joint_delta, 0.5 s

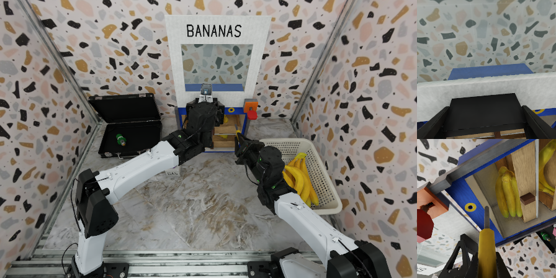R joints 17 69 38 27 -3 117, 384 -180 269, 94 33 -8, -21 41 -89, 18. L joints -49 120 114 -4 -45 -5, 471 -62 354, 99 -7 -11, -7 -100 -1, 82. Camera -60 -57 795, 64 -2 -77, -1 -100 1

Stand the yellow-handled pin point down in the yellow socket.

R438498605218415505482 L503486353639516503458
